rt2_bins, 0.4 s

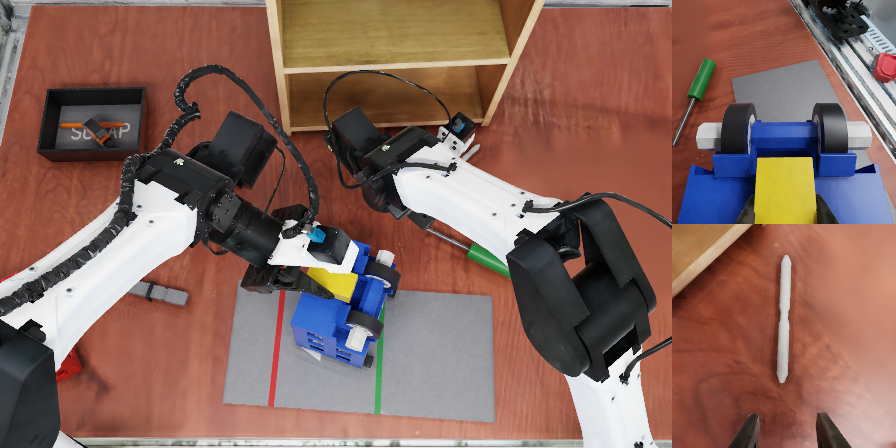R 409 -117 36, 39 -41 -82, -71 -71 2, 35. L 237 27 146, -27 -74 -62, -94 34 0, 30. Camera 22 22 855, 37 0 -93, 0 -100 0

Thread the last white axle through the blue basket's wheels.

0 128 129 128 127 128 129 162 128 128 128 128 128 128 255
